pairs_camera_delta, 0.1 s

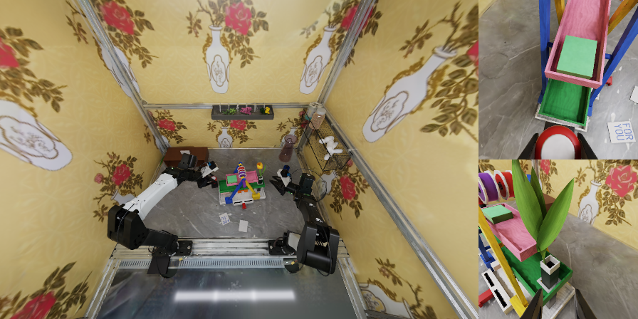R 195 116 817, -75 -31 59, 63 -63 46, 30. L -149 112 806, 66 24 71, 39 70 -60, 35. Camera 893, -1 -65 -76

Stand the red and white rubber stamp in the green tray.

R: position x=+0 y=+0 z=+0 | L: position x=+19 y=-8 z=-3 rotation rx=+1.1 ry=+3.7 rz=+0.6 grip=-35
